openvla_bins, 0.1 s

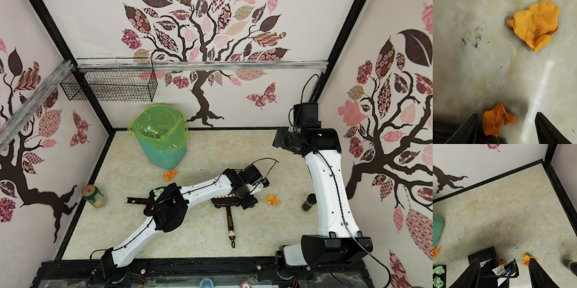R 244 -11 732, -1 0 100, 95 31 1, 56. L 149 253 929, 38 51 77, 31 71 -63, 64. Camera 901, 0 -65 -76

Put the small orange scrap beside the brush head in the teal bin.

128 128 128 128 128 128 154 128 128 128 128 128 128 172
